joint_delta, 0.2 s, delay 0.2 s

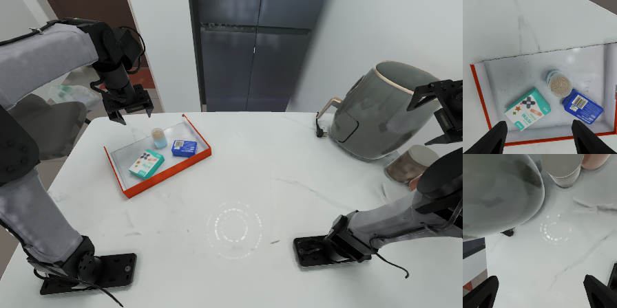R joints -47 82 97 -85 -6 42, 212 -506 278, 30 -16 -94, -95 -5 -29, 92. L joints -15 108 102 -73 -7 -38, 389 232 171, 20 8 -98, 40 -92 1, 70. Camera -65 -4 568, 59 -9 -80, -9 -99 4

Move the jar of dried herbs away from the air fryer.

R402594548478483787500 L470617603481482377499
